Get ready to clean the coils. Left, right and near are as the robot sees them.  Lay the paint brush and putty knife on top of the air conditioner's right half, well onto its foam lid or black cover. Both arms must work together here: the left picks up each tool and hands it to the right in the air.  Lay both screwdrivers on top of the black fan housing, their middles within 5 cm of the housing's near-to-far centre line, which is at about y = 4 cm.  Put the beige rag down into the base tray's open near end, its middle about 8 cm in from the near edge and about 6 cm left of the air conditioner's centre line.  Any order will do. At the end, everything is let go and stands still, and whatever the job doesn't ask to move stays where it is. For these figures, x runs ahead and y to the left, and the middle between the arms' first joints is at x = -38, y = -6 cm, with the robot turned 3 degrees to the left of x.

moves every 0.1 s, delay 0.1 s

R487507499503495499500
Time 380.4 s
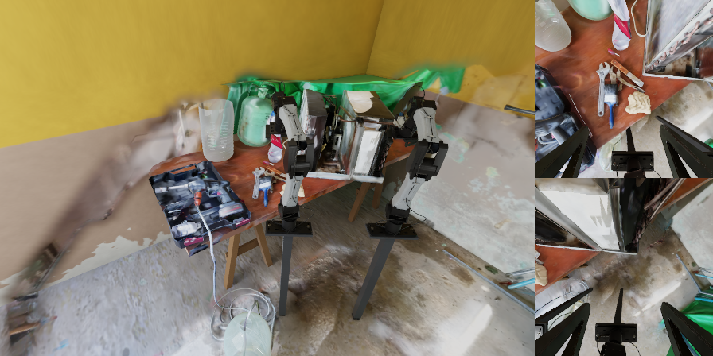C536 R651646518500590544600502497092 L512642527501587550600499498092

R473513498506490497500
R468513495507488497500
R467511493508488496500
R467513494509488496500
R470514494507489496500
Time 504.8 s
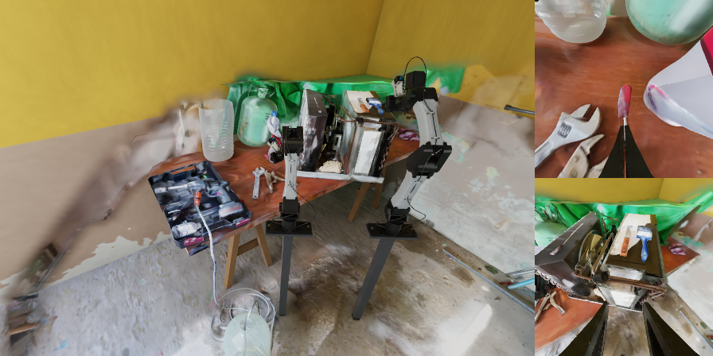C536 R638606539495549587600501506046 L502705585448565556574502567003

L494492494
L497490498
L499493500
hold
L500503499
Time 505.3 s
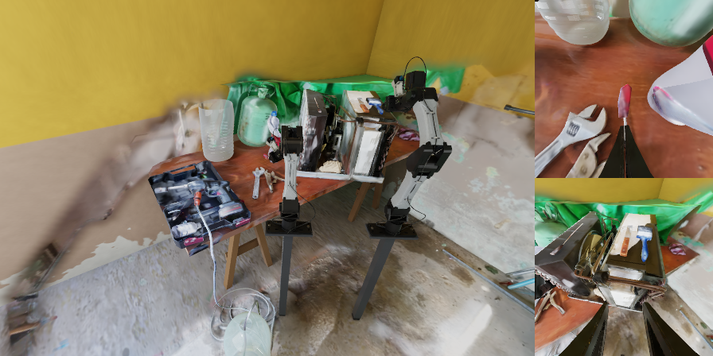C536 R638606539495549587600501506046 L501702584449565556575501567003

L500503499
L500502499
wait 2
L501485484501503501498
L503469467502506502498
L505451459504509502498
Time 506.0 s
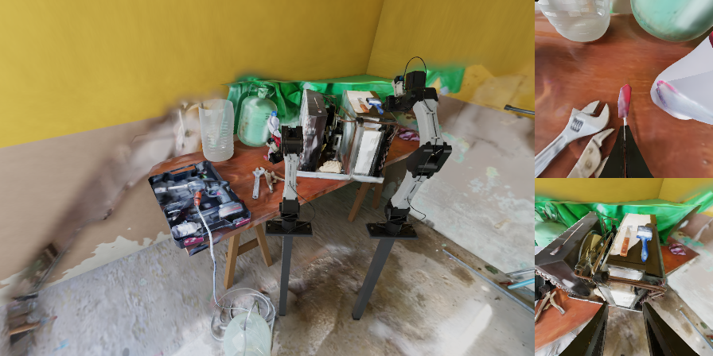C536 R638606539495549587600501506046 L501703579449566555576503565003

L506440462507511502498
L508442465506512502498
L510450465503513503498
L514451471503514503498
L518447476503515503498
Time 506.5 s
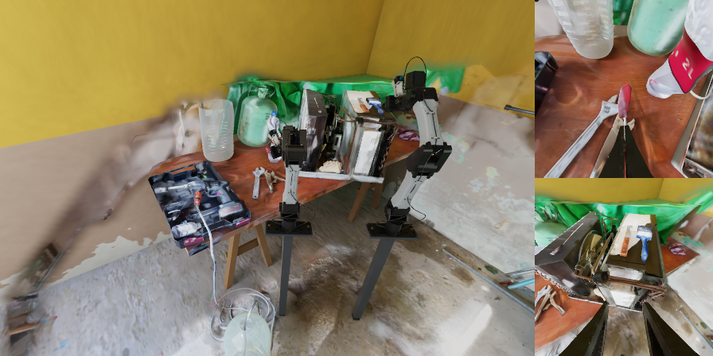C536 R638606539495549587600501506046 L503678562456560567583500555003

L522443482504516503498
L525440487506517502498
L528431492508518502498
L530424494510519502498
L531423494510519502498
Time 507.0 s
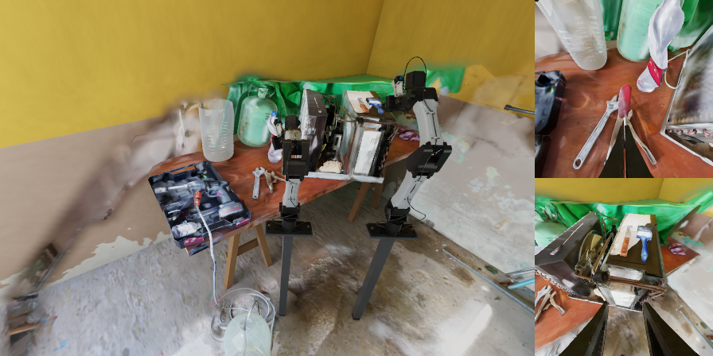C536 R638606539495549587600501506046 L508657551466557575591501541003

L532425493509519502498
L535430495508519502498
L536432497509519502498
L540438503508519501498
L543443507507518501498
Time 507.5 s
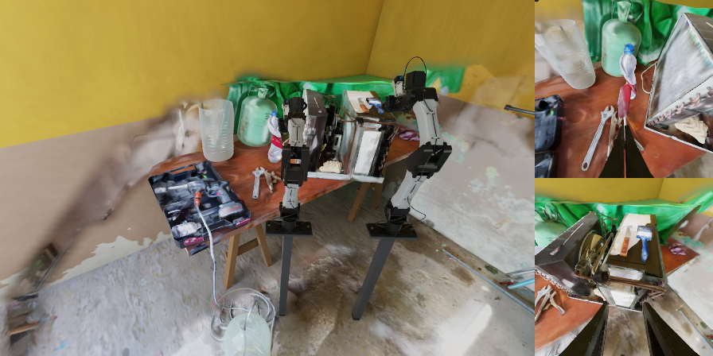C536 R638606539495549587600501506046 L518630547481549585598501521003

L546457516505517500498
L546473523503516500498
L543483525501514501498
L543488527500512501498
L543488529500511500498
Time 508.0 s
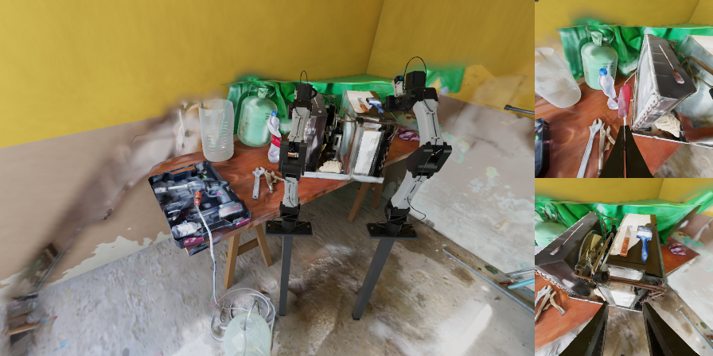C536 R638606539495549587600501506046 L533616552497544590600501503003

L543490531500510500498
L540496534498508500498
L539500536497507500498
L537503538497505499498
L535507538496504499498
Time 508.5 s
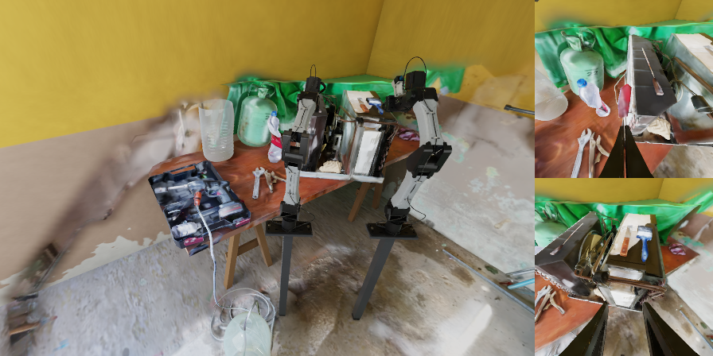C536 R638606539495549587600501506046 L546614564504546588600502494003

L534510538495503499498
L528509532496502498498
L523511526497501498498
L519512520496501498498
L516512516495501498498
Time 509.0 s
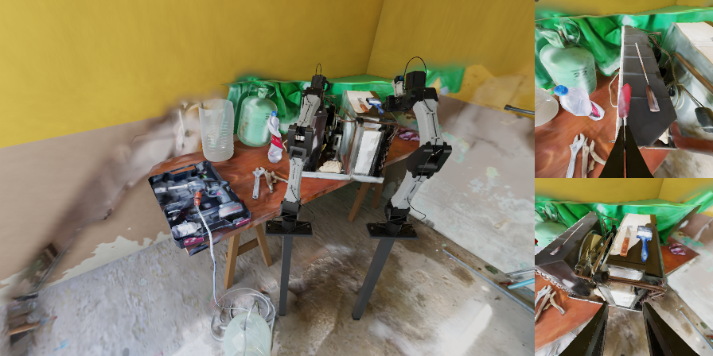C536 R638606539495549587600501506046 L554619576505553584600503491003

L515515515495501498498
L514517514495501497498
L513518513494501497498
L512512511496501497498
L512507510499501497498
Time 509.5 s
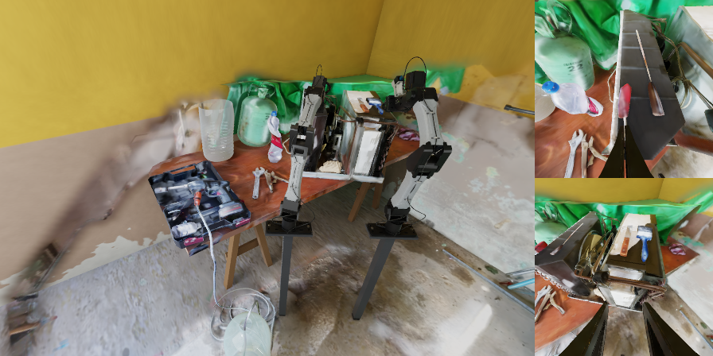C536 R638606539495549587600501505046 L555624579505560580600504492003

L511504507500501497498
L509503506
L509503506500501497517
L509503506500501498517
L508503506500501498511
